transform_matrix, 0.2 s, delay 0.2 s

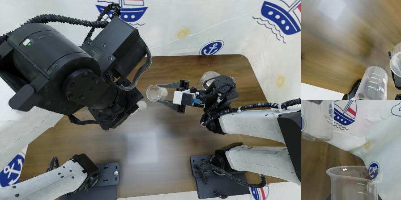R 221 -12 182, 20 98 1, 82 -17 55, 40. L 139 78 246, 15 -24 -96, 57 -77 28, 11. Camera -7 50 607, 43 -8 -90, -8 -100 5
right matrix: -0.538 0.820 0.195 0.221 0.101 -0.167 0.981 -0.012 0.837 0.547 0.007 0.182; gripper: 0.040
left matrix: 0.805 0.575 0.149 0.139 0.593 -0.770 -0.236 0.078 -0.021 0.278 -0.960 0.246; gripper: 0.011

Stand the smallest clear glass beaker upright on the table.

right matrix: -0.538 0.823 0.181 0.216 0.097 -0.152 0.984 -0.011 0.837 0.547 0.002 0.181; gripper: 0.000
left matrix: 0.815 0.531 0.233 0.159 0.579 -0.745 -0.331 0.056 -0.002 0.405 -0.914 0.261; gripper: 0.000
